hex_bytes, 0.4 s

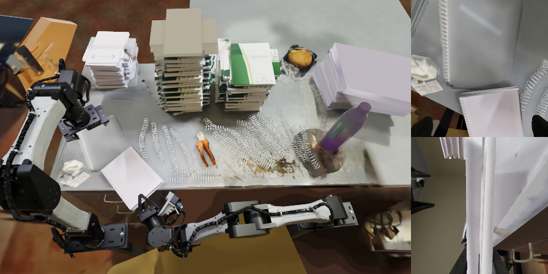R -239 888 241, -52 1 85, 10 99 5, 20. L -404 732 435, -8 99 14, 84 -1 54, 94. Camera 911, -1 88 48, 100 1 0

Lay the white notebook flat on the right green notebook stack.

BD940A69087D7F5870F1E800800800800800800000
